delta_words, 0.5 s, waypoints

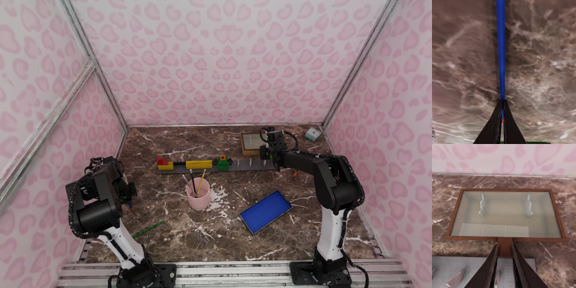R 242 821 633, -3 71 70, 100 1 4, 24. L -388 869 392, -1 100 0, 92 1 40, 5. Camera 883, -1 77 63, 100 1 0

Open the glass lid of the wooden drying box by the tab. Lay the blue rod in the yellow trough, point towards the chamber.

R right 2 up 27 away 4 tipnear 1 tipright 1 close 3 L right 4 down 2 near 1 tipright 1 close 5
